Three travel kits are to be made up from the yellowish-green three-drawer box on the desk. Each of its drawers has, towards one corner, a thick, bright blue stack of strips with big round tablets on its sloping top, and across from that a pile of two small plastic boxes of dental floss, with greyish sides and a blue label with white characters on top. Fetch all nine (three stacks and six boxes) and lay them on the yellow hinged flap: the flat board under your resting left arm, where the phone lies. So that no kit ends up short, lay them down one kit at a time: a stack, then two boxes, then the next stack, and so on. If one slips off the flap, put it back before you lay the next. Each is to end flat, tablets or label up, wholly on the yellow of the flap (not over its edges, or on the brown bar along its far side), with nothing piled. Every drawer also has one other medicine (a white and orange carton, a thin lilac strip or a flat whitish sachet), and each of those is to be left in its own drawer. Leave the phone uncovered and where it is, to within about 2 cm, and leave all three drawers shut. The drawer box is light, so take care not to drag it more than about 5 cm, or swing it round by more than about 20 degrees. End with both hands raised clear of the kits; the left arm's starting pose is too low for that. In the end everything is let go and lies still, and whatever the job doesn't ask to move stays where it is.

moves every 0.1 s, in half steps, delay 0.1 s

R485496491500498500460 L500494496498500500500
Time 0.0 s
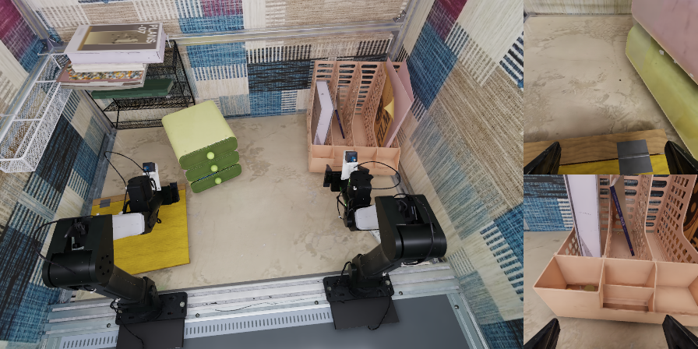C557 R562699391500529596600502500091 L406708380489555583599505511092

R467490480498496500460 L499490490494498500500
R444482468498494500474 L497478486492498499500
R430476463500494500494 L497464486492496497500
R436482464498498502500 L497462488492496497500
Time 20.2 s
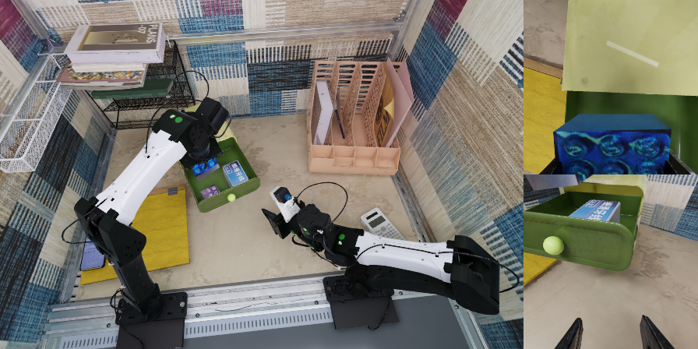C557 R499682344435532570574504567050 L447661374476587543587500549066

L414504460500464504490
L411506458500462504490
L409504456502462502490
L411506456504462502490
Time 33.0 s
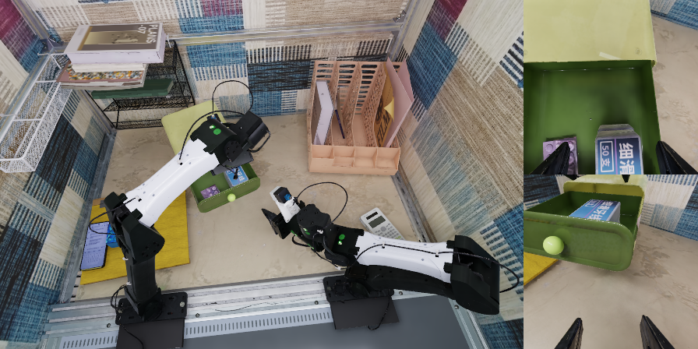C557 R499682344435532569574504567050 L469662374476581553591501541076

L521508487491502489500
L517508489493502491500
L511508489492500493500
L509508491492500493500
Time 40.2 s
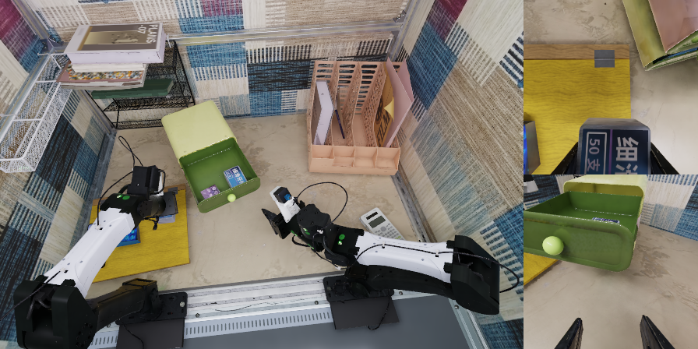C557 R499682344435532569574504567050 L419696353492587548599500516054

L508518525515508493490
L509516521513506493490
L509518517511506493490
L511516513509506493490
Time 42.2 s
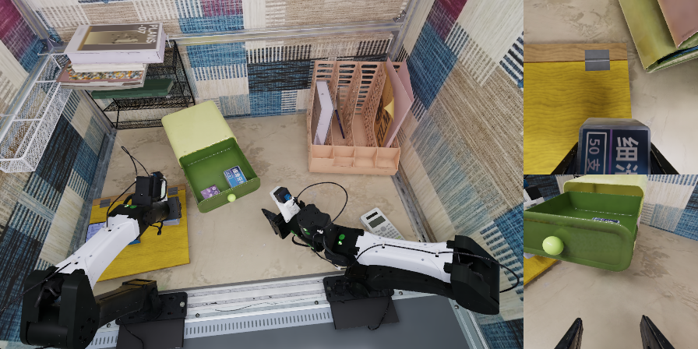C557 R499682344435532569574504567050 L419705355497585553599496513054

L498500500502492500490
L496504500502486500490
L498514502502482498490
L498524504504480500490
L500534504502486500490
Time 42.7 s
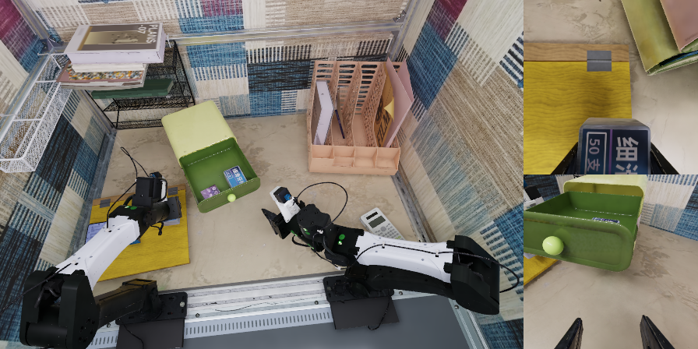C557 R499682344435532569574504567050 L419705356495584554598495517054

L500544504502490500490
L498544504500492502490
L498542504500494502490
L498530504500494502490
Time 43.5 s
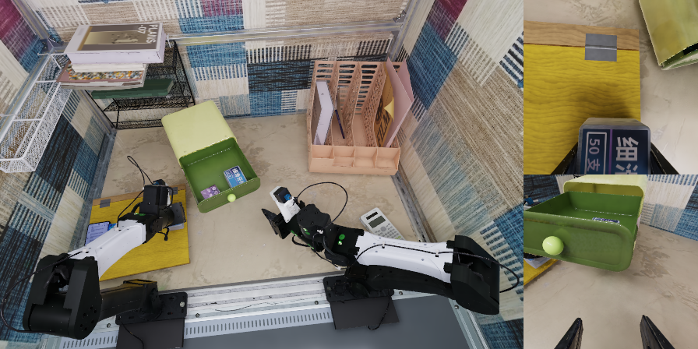C557 R499682344435532569574504567050 L419714355494584554598494520053

L498510498496496504490
L496510496496496504521
L496506498498496502521
L496502500500496502519
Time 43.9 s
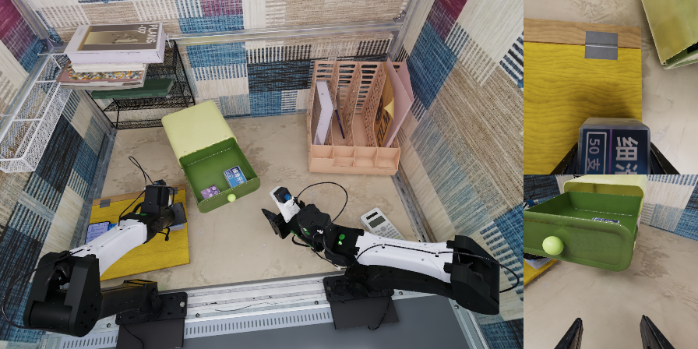C557 R499682344435532569574504567050 L419715355493584554598495521063

hold
hold
hold
L500488494496500500500
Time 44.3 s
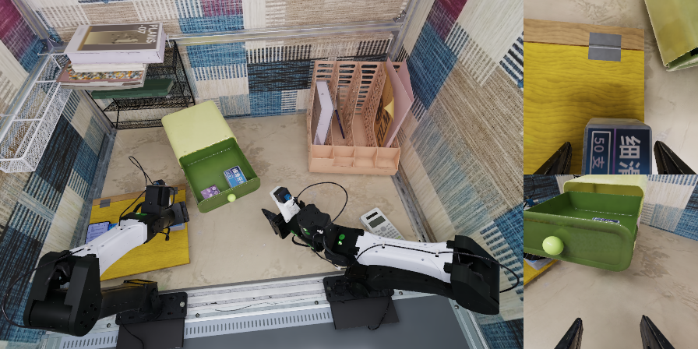C557 R499682344435532569574504567050 L419715355492584554597496522073

L499472492
L499444492
L500412496498502500500
L502388496498500498500
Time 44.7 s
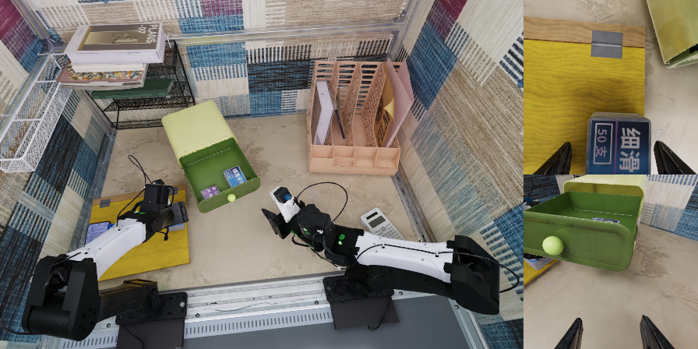C557 R499682344435532569574504567050 L419714354491585552597496523073

L503384486494498498500
L504382474488494497500
L506380466484494499500
L510378467482492499500
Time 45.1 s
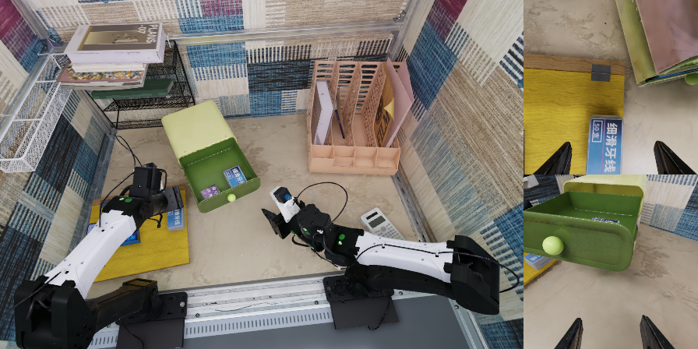C557 R499682344435532569574504567050 L420691357492583555597494523073

L514378467482490499500
L536398474480486499500
L553418484480484499500
L565454490480484499500
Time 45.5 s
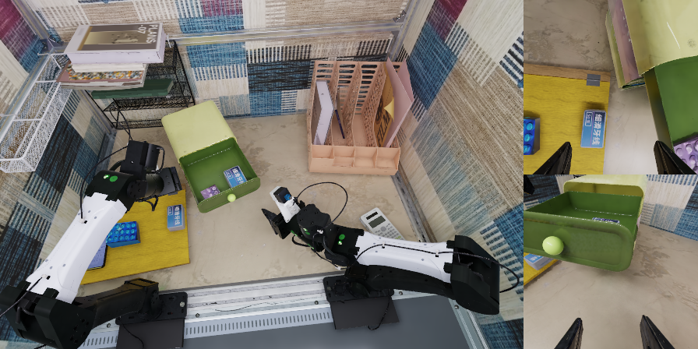C557 R499682344435532569574504567050 L426669358493584554596492526073

L562476498484482499500
L558488502486482501500
L534492500490484501500
L536492506494486502500
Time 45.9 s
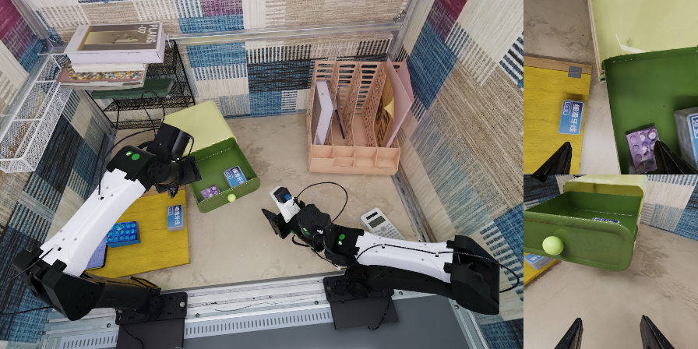C557 R499682344435532569574504567050 L440665361492587548595492530073

L543492509496488502500
L565492516496490502500
L549494511496492500500
L545496513494490502500
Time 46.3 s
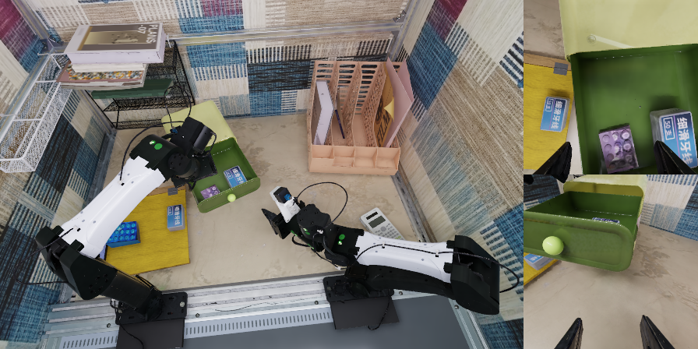C557 R499682344435532569574504567050 L450665364491588546594492533073

L547494513494490502500
L561492518496492502500
L543498509494492502500
L530500504494492504500
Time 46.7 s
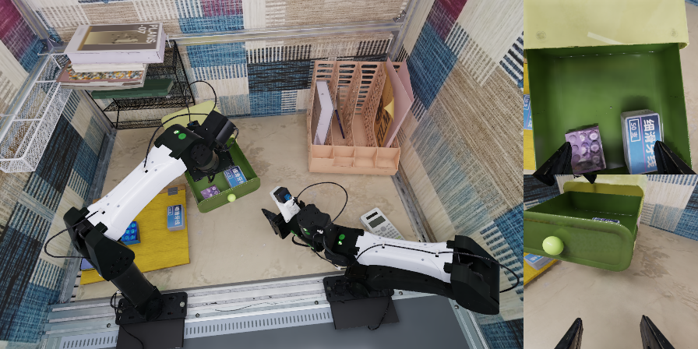C557 R499682344435532569574504567050 L459664368492589546593491535073

L522496503494492504500
L526496504496494504500
L522498501496496506500
L514500499494496506500
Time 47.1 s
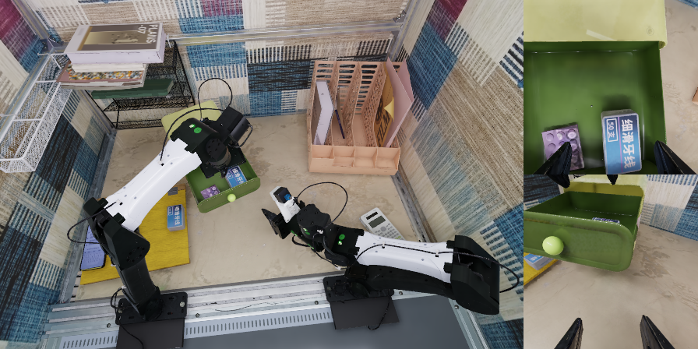C557 R499682344435532569574504567050 L468664370492589544592490538073

L504500496496496506500
L500500496496496506500
L500500494496498506500
L504500498496498506500
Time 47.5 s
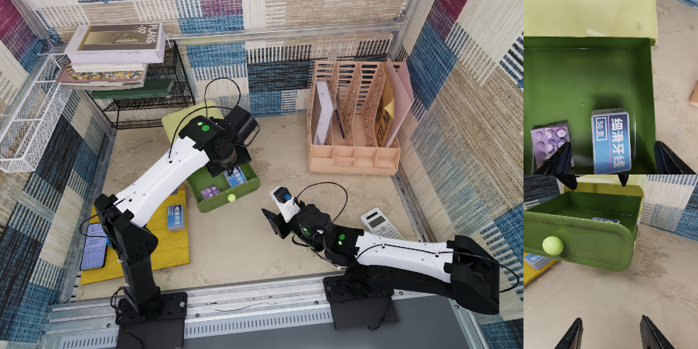C557 R499682344435532569574504567050 L471664371491589544592490539073

L506500498496498506500
L504500498496498506500
L498500496495498508500
L492500493495498508500
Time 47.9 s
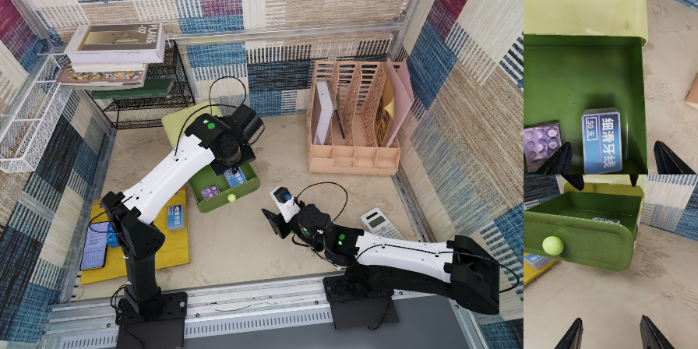C557 R499682344435532569574504567050 L473664372491590544591489539073

L489500491495500508500
L487500491496500506500
L489500491496500506500
L489500491496500506500
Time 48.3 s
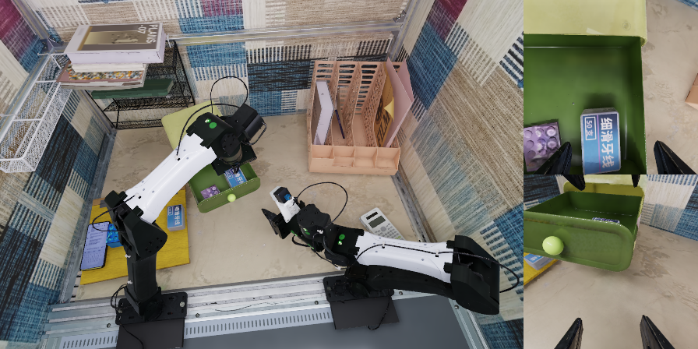C557 R499682344435532569574504567050 L474664372491590543591490540073

L490500493498500506500
L492500497
L496502500
hold
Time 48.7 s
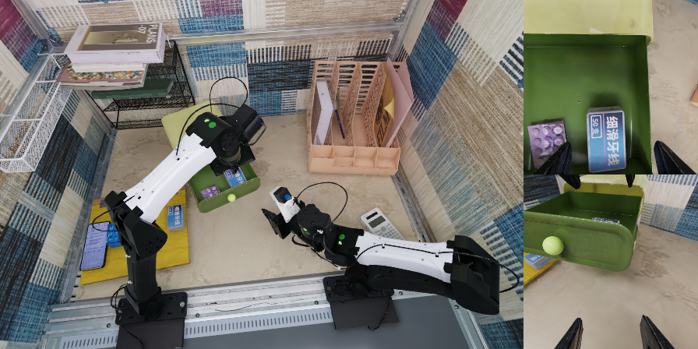C557 R499682344435532569574504567050 L472664371489590542591493540073

hold
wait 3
L504508504500502498500
L508516507500504496500
L507536511500504494500
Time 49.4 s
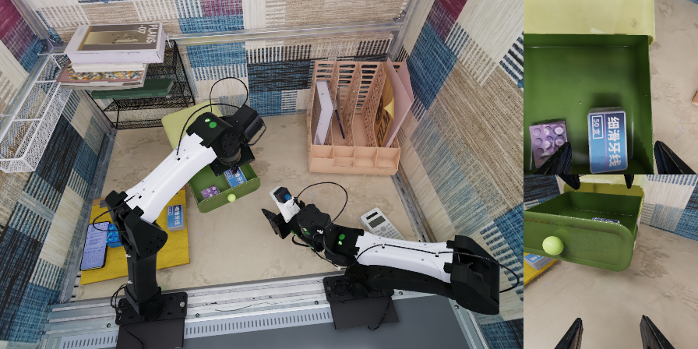C557 R499682344435532569574504567050 L472665372488590542591493540073

L507556511500506494500
L506562506503504492500
L506552506507504488500
L504534506507502486500
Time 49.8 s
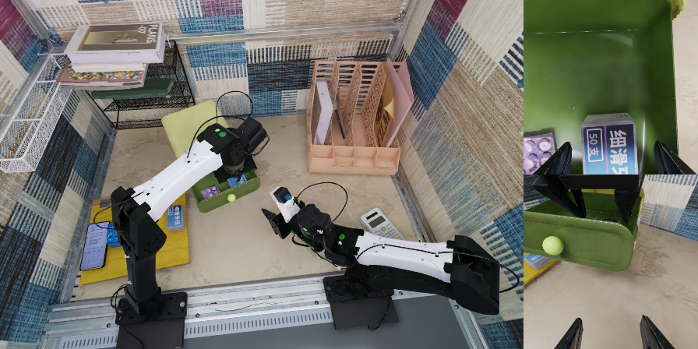C557 R499682344435532569574504567050 L473676372485591539592498539073

L504526506507502486500
L504512504505502488500
L500504498503502490500
L500492498503502490500
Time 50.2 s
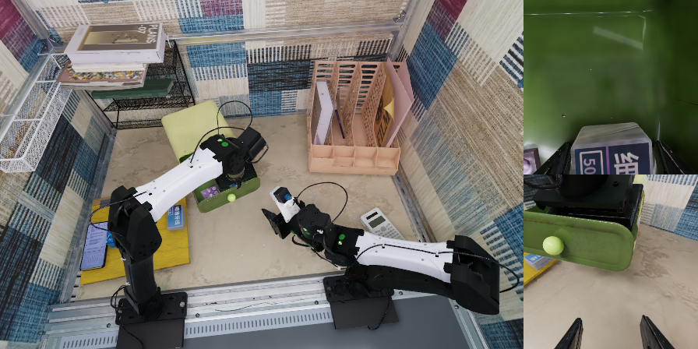C557 R499682344435532569574504567050 L472684372486591540592497539073

L498494496501502492500
L498494496501502492500
L498494496501502492500
L498494496499502492492
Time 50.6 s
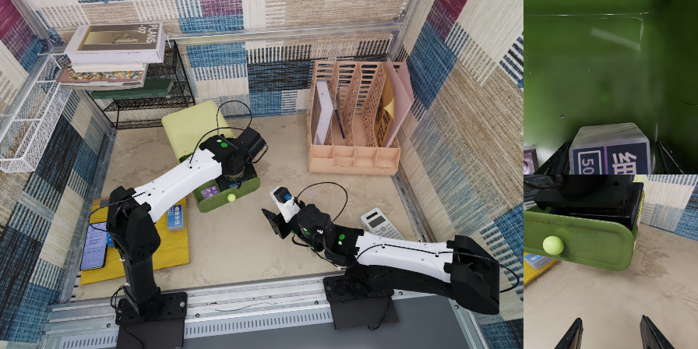C557 R499682344435532569574504567050 L473684372487590541592496538073

L498494496499502492492
L500494496498502494494
L502494496
L502496498
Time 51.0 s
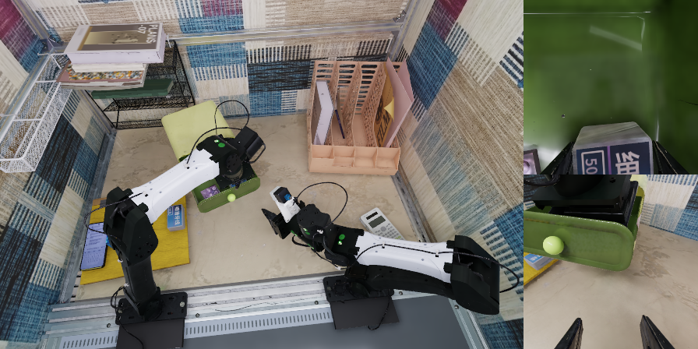C557 R499682344435532569574504567050 L472684372489591540592494538066

hold
L500498500502500500460
L500498500502498500460
L498498500500498500460
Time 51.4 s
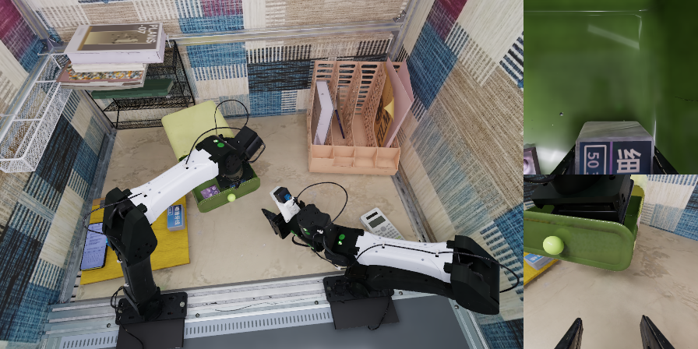C557 R499682344435532569574504567050 L473684371491591540592493537054

L500498500500498500460
L500498500500498500460
L498480502
L496460502
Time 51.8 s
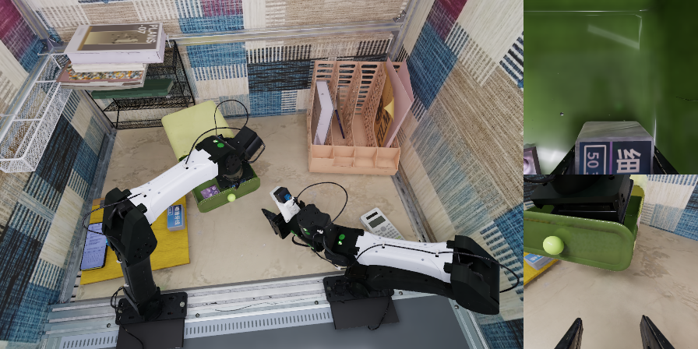C557 R499682344435532569574504567050 L473683371491591540592493537054

R492496497500504502500 L496432506
R484494497500508502500 L497414510502500500490
R484494499500508502500 L494440506
R468480500504518506500 L488456501496502506490
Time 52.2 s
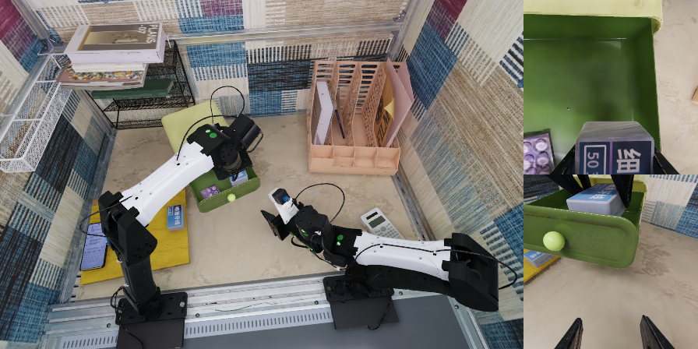C557 R498684343436534569574503567050 L473670373494589545592487537054

R454466501507526511500 L480468497491504509490
R432460493507534513500 L468472494493520510490
R428456495509542515500 L459476487496534506490
R456458505509538517500 L463494483496534506490
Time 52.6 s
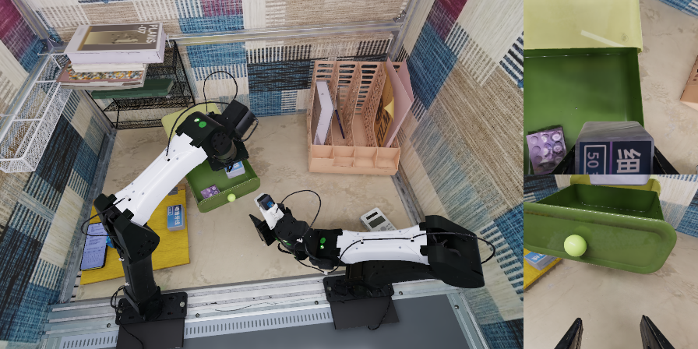C557 R488684340441534573578500563050 L470662373495589545593488534054

R457462511509538515500 L457488477498540502490
R455468515507540513500 L455482477502548500490
R457474509505530510500 L469490482502542500490
R458482523503520508500 L461488483502544498490
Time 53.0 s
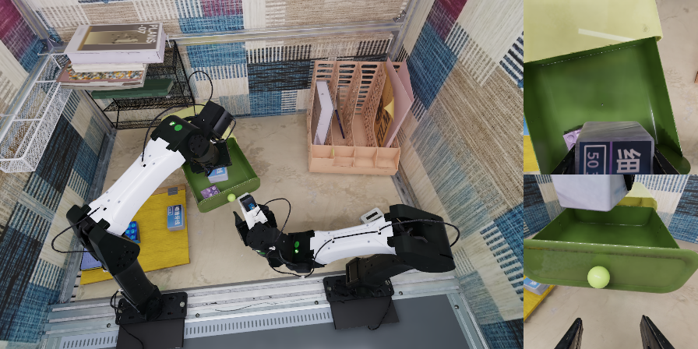C557 R477680340451529582586502551050 L461661368500590543598491519054

R469492544502512504500 L461488481502552498490
R464494560502508502500 L450494473500558498490
R462494566 L442488470502560498490
R457492567 L454490473504562498490
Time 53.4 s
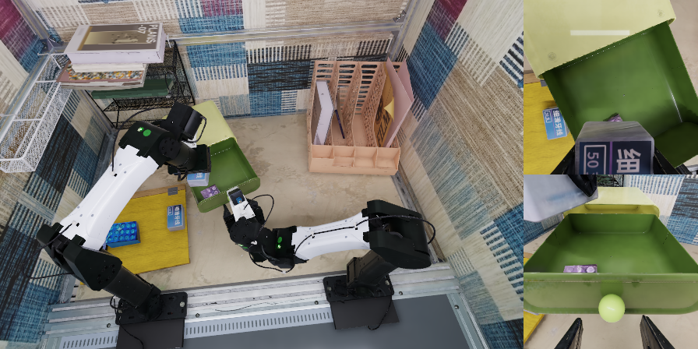C557 R472679346456528586589503545050 L450659364508591541600491500054

R451492571 L464496474504562498490
R456492555 L481504481500552498490
R456494557 L485510481500548498490
R454494563 L483512481498546498490
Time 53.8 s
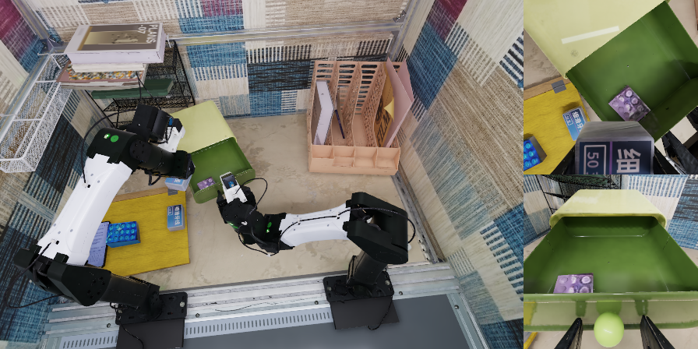C557 R467679357457528586590503544050 L442658360517590540597492478054

R453494567 L479514481498542498490
R451496573 L479514481500542496490
R451496573 L481518479500546496490
R453498569 L483520479500544496490
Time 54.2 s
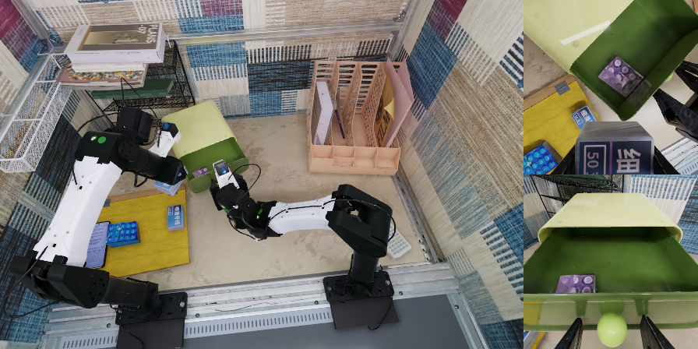C557 R461679368457528586590504544050 L436660358522591536592492462054

R453498571 L481526481500548496490
R453500573 L479532479502552494490
R462500554 L489526483500542494490
R469504542 L493528483502546494490
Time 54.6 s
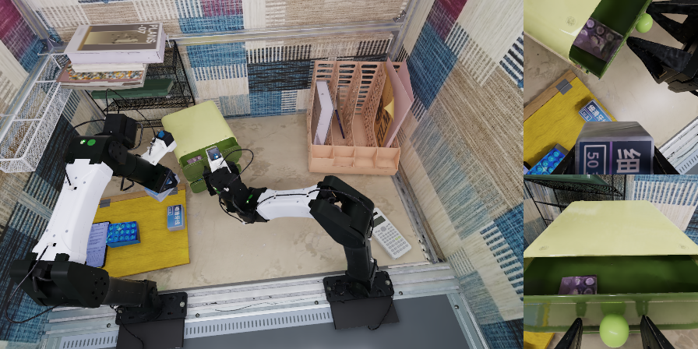C557 R454678380456526586590505544050 L430664355527591531585492447054

R476506534 L495532486506552494490
R475508538 L485550481502556494490
R473510540 L477560480502558494490
R484514531 L477564482502560494490
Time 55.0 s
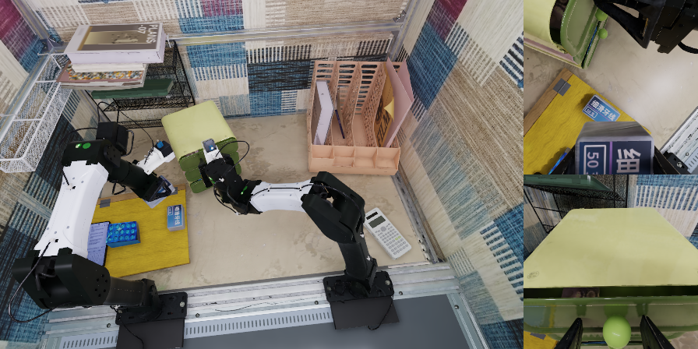C557 R450677386456526586589506544050 L426670352532591525572494431054

R489514519 L479572485501562492490
R493514512 L477576484501562492490
R493514510 L475576484501562492490
R502514496500500496500 L473576484501562492490
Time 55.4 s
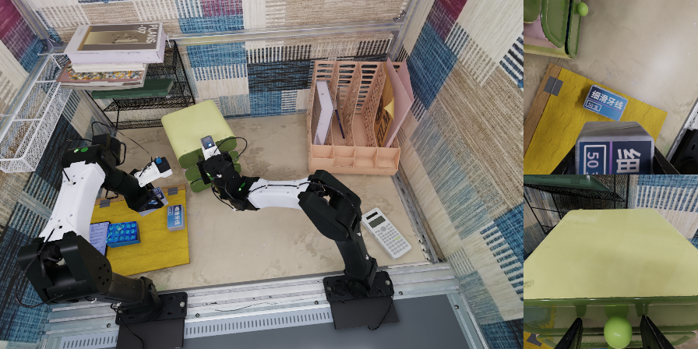C557 R449677388456526586589505544050 L419681348536592515553493415054

R509512483 L473578484501562492490
R511512483 L485558489501548490490
R525522460 L485560487499546492490
R534516440502502502500 L481566485499546492490
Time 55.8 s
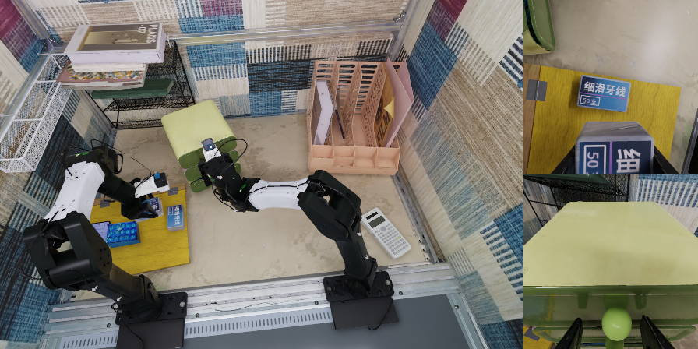C557 R450681387456528585589503545050 L414691346540592506530493405054

R528502446504502504500 L485558485496536494490
R513504463507502511500 L491564485494524494490
R503514484509504517500 L497564490496514494490
R507516492507506515500 L501552492496506494490
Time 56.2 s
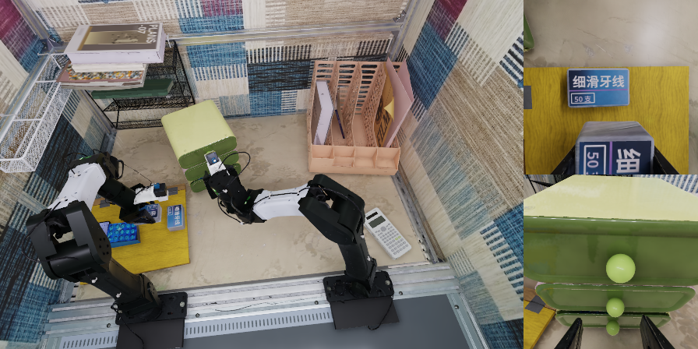C557 R453687380455530584589502546050 L411699344541591500515493401054

R502540500503504508500 L502536494494504494490
R498552506502504504500 L504516498496502494490
R500560506500504500500 L506512496494502494490
R499550516 L507510492492502493490
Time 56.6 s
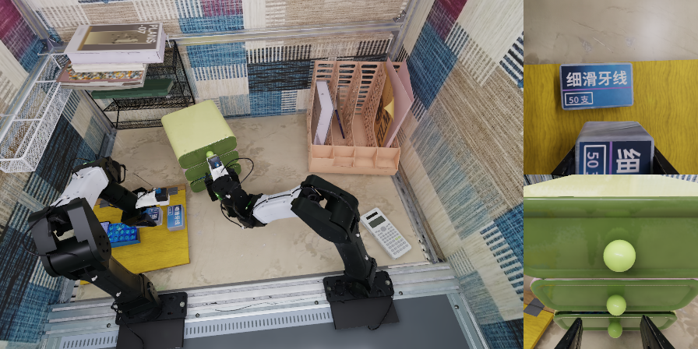C557 R453692380455526585589504546050 L411704344540592500513494401054

R497532522 L509510493492500493490
R492514524 L509508493492500493490
R488500523 L507504492494500494490
R487494517 L507500492496500494490
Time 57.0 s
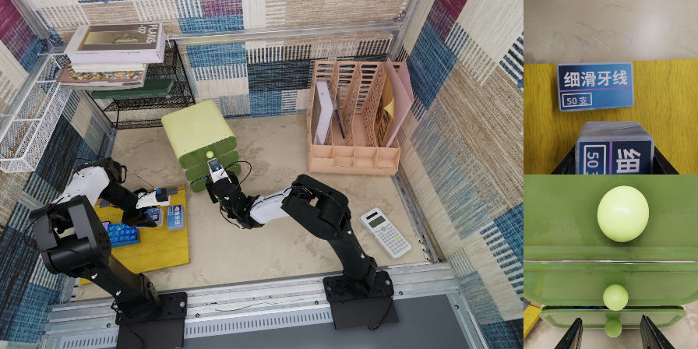C557 R453698383456528585589502545050 L411705344541591498513492401054

R487496515 L506498494
R489502515 L506496496
R489506517 L506496498
R491506517 L504498498
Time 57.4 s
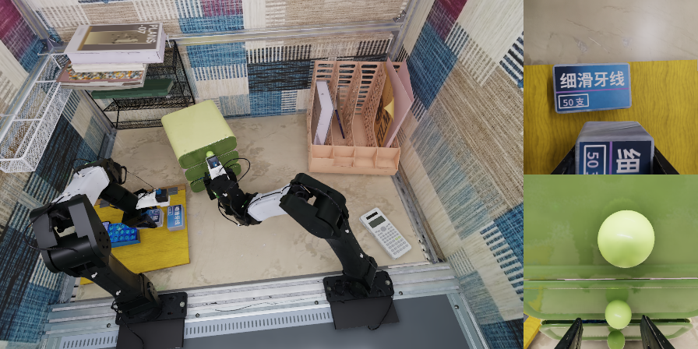C557 R451697385456527586589504545050 L411705343542591497512491401054

R493506514
R496506506
R498510500
R498512500
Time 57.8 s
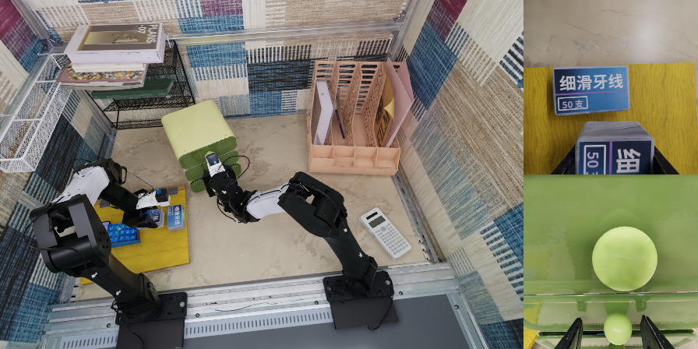C557 R450696387456526586589505545050 L411705343543590497512491401054

R500512500
R500512500
R500510500
R500506500
hold
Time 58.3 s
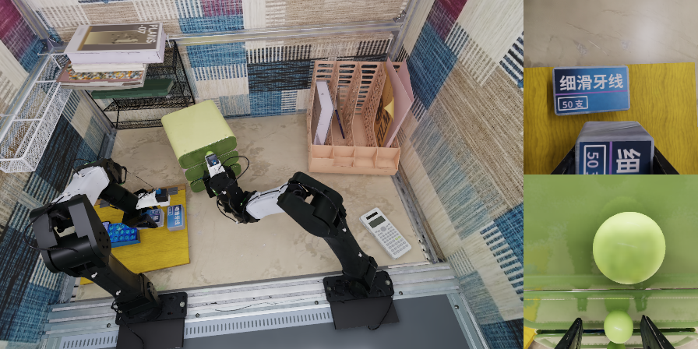C557 R450697387456527586589504545050 L411705343543590497512491401054

hold
hold
R502498502498500498500 L500504502502494500490
R504496506498498498500 L498508504506490500490
R504494506 L496520506508488501490
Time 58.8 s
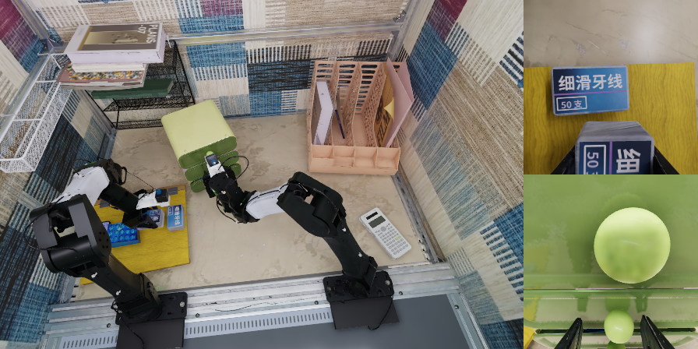C557 R450698387456527586589503545050 L412705342544590497513490401054

R504492504 L493528512512486503490
R500490500 L491532517512490503490
R498488498 L491536519512492503490
R498488498 L490536523512494503490
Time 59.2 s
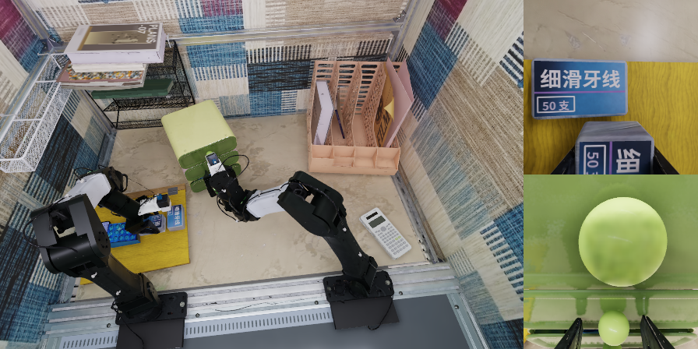C557 R450699388456529585589503545050 L411711341545589498517490402054

R498488500 L491540519508494503490
R500488500502498504465 L495532516504496502490
R500488500502500504465 L495520514
R500488500502500504481 L495510512
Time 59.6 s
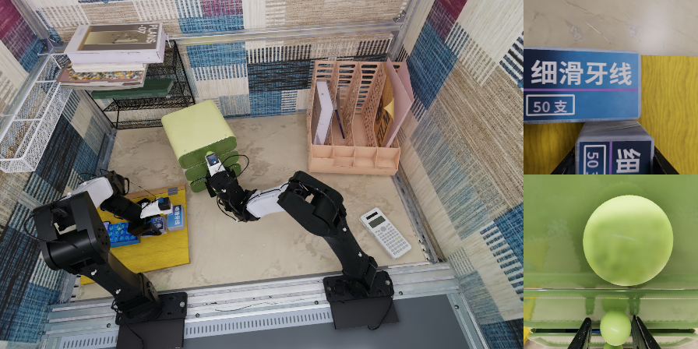C557 R450699388456529585589503545029 L411716341545590500518492402054

R500488498502500504492 L497506510
R500488500502500504492 L497504508
R500488500502500504492 L497502508
R509488485 L497502508502496500521
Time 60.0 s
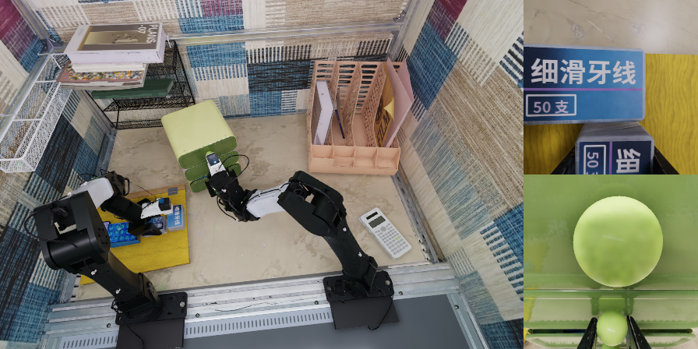C557 R450699388456529585589502545023 L411717342544590501518492402054

R516486471 L497502508502496500521
R532486448 L497502508502496500519
R539486432 L500502506
R534486438504504504490 L500502504
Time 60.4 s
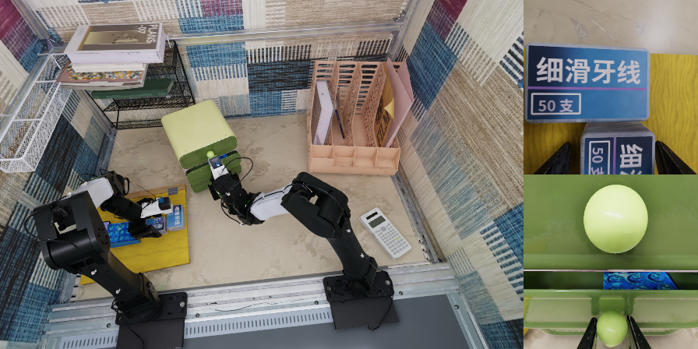C557 R454699383455529584589502546023 L410717342544590502519493402073

R534486436504506504490 L500488500
R537484432504506506490 L502474496498500500500
R541484429504506506490 L502462496
R543484427504506506490 L502440498
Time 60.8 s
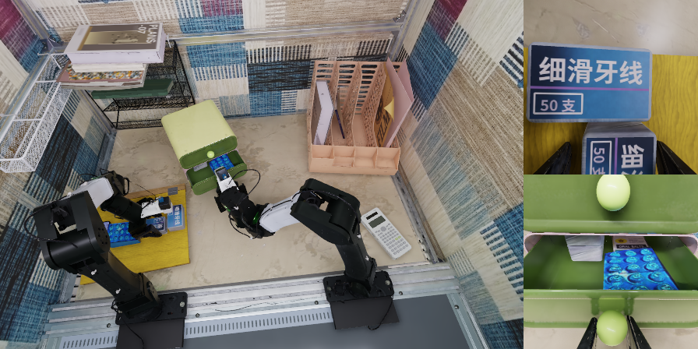C557 R460699372455529584588502547023 L411716342544590502520492402073

R543484427504506504490 L504420502500502500500
R541484429504506504490 L506414502
R543484429504506504490 L516420503500488502500
R543482427504506504490 L526432504500474502500
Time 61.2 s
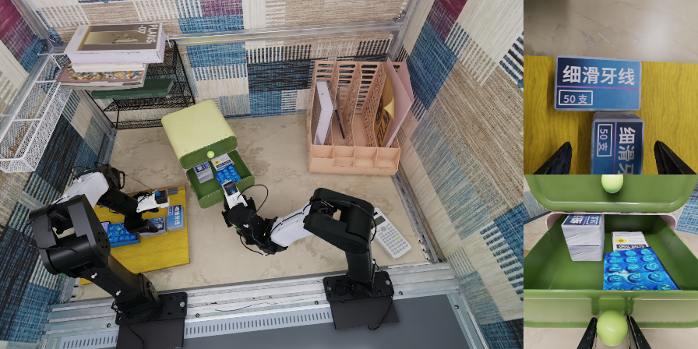C557 R466699360455530584588502547023 L410708344544590503521493402073

R534482448504506504490 L526448502500476502500
R527482458504506504490 L534456508502468502500
R522482465506506504490 L537462511500460502500
R518482471506506504490 L547462515502454502500
